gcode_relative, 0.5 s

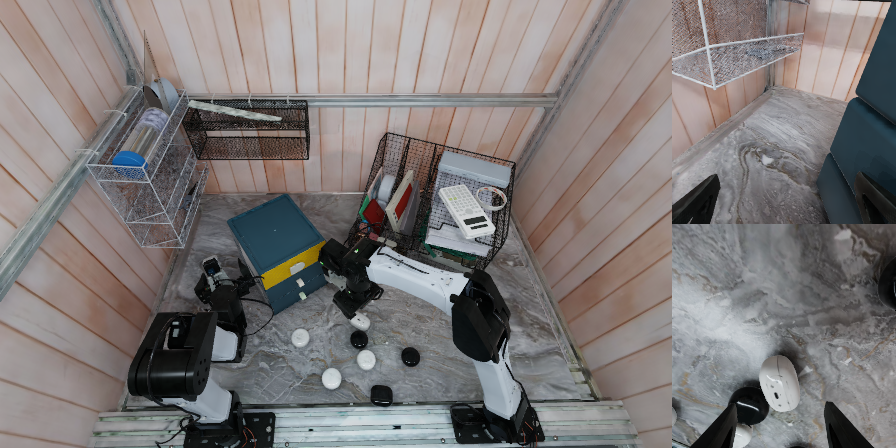R 267 10 74, 3 2 -100, 67 -74 1, 62. L 363 370 110, 91 38 -15, 40 -92 7, 97. Camera -111 66 888, 63 -1 -78, -2 -100 0

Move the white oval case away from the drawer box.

T1 G91 G1 X0.0 Y-0.2 Z0.2 A0.2 B-0.1 C0.0 S63.1
